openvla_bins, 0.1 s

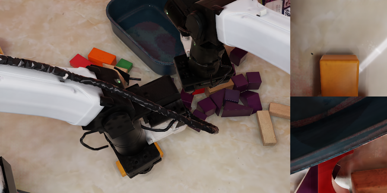R 114 -23 797, 4 42 91, 97 -24 7, 43. L -12 116 732, 16 45 88, 47 74 -47, 50. Camera 699, 0 -54 -84

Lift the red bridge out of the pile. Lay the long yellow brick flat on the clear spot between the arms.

128 128 128 128 128 128 115 128 128 128 128 128 128 135
